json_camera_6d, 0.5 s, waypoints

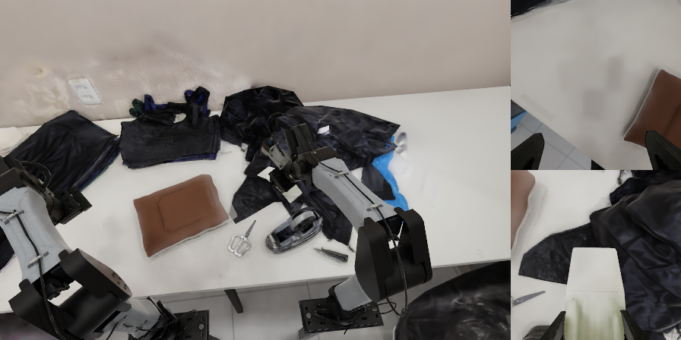R 71 21 820, -32 17 93, 74 -56 36, 47. L -477 125 690, -21 36 91, 69 -60 39, 89. Camera 837, -3 -57 -82
{"right": {"position": [0.071, 0.021, 0.820], "rotation": [-0.587, -0.808, -0.057, 0.742, -0.565, 0.361], "gripper": 0.047}, "left": {"position": [-0.477, 0.125, 0.690], "rotation": [-0.691, -0.712, 0.125, 0.693, -0.604, 0.395], "gripper": 0.089}}

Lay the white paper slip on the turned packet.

{"right": {"position": [-0.138, 0.039, 0.809], "rotation": [-0.830, -0.446, -0.336, 0.201, -0.800, 0.565], "gripper": 0.036}, "left": {"position": [-0.477, 0.125, 0.690], "rotation": [-0.691, -0.712, 0.125, 0.693, -0.603, 0.394], "gripper": 0.090}}
